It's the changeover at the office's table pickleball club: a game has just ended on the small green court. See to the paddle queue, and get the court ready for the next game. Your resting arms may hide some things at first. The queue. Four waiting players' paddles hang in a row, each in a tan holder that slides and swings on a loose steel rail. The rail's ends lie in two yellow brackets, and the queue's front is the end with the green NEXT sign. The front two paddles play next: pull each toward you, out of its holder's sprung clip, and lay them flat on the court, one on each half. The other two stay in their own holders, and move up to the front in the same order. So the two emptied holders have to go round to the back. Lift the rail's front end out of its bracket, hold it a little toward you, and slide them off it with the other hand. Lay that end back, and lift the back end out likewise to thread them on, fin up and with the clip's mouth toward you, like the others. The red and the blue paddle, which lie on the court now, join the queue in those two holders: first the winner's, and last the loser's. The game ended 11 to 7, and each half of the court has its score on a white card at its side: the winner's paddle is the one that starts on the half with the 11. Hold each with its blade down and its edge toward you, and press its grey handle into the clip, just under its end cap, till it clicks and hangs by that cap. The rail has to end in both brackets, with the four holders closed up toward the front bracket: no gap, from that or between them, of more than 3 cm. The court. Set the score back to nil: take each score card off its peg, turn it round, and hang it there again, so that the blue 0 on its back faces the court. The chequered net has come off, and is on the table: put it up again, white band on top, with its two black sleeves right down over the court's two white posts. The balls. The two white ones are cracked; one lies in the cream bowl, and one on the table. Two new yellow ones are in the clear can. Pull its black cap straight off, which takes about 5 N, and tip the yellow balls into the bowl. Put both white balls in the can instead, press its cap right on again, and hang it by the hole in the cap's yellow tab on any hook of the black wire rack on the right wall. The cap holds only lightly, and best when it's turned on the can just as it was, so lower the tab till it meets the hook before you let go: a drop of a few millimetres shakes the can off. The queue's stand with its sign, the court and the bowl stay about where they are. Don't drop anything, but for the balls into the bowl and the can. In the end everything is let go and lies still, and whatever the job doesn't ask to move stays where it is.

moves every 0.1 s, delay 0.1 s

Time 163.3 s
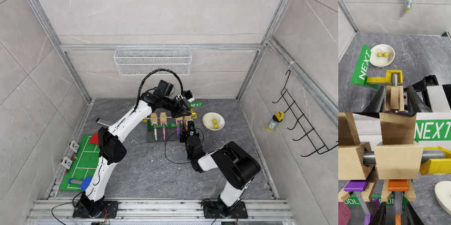C549 R523685385489511599599500511029 L528658385586551508509500400032

R502509510 L500504501
R502509509
R502509506
R502510503 L499498500
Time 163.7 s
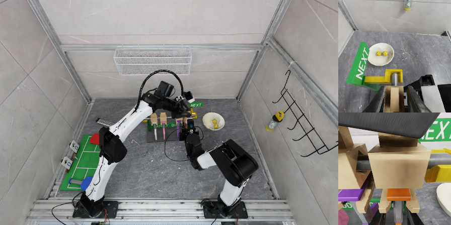C549 R523685388489511599599500511029 L528660385586551507509498400032

R503509503 L499498500
R503509502 L499498500
R503508502 L499498500
R502507502 L499498500
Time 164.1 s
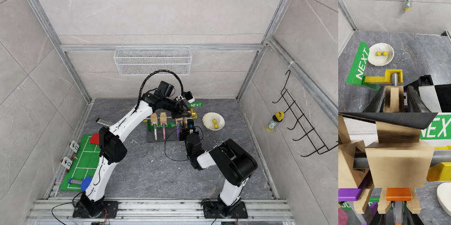C549 R523686388489512599599499511029 L528660385586551507509498400032

R501503501 L499498500
L499498500
hold
L499498500
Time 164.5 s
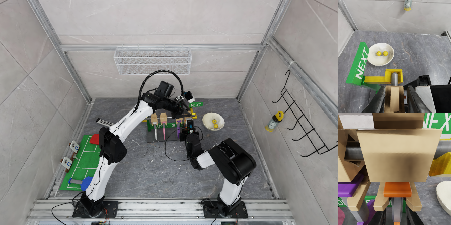C549 R523687388489513599599498511029 L528660385586551507509498400032

L500498500
L499497500
L500497500
L500497500
L500497500
L499497500
L500497500
L500497500
L500497500
L500497500
L500497500
L500497500
L500497500
L500497500
L500497500
R500500500500500500471 L500497500501500500468
R500500500500500500471 L500497500501500500468
